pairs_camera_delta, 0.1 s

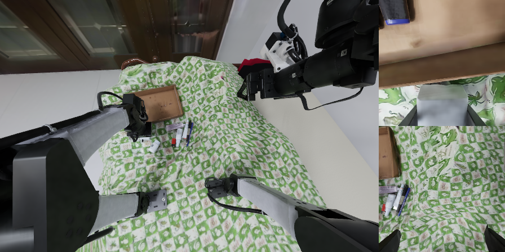R 200 -103 326, -14 -6 99, 98 -11 14, 92. L -230 42 550, -10 32 94, 99 -5 12, 46. Camera 568, 7 -40 -91

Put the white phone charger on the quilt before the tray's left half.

R: position x=+0 y=+0 z=+0 rotation rx=+0.1 ry=+0.0 rz=+0.0 | L: position x=+2 y=-6 z=-1 rotation rx=+1.4 ry=+0.3 rz=+0.5 grip=+13
